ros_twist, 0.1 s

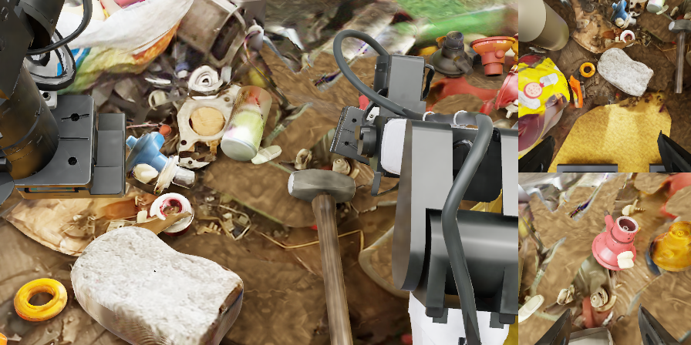R 606 -248 104, 77 -7 -63, -24 -95 -18, 59. L 276 113 348, 48 -1 -88, 0 -100 1, 92. Camera -125 -2 735, 72 -10 -69, -7 -100 6

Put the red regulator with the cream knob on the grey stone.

right_twist: {linear: {x: 0.062, y: -0.027, z: -0.003}, angular: {x: -0.01, y: 0.01, z: -0.05}}
right_gripper: {position: 0.059}
left_twist: {linear: {x: 0.000, y: 0.000, z: 0.000}, angular: {x: 0.00, y: 0.00, z: 0.00}}
left_gripper: {position: 0.092}
